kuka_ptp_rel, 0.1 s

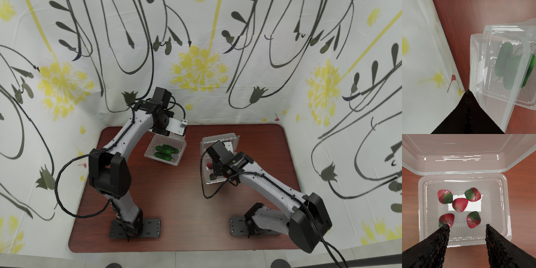R joints 40 63 45 -49 18 30, 220 -126 122, 48 -1 -88, 8 -100 5, 45. L joints -19 99 89 -57 0 90, 386 108 173, 36 -13 -92, -87 31 -39, 0. Camera -176 -32 969, 55 0 -84, -2 -100 -1

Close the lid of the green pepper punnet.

R: PTP_REL {A1 -1.14, A2 -0.77, A3 -0.35, A4 0.18, A5 -1.86, A6 -3.76}
R: GRIP(45.5)
L: PTP_REL {A1 0.07, A2 -2.02, A3 -3.05, A4 1.51, A5 0.01, A6 0.05}
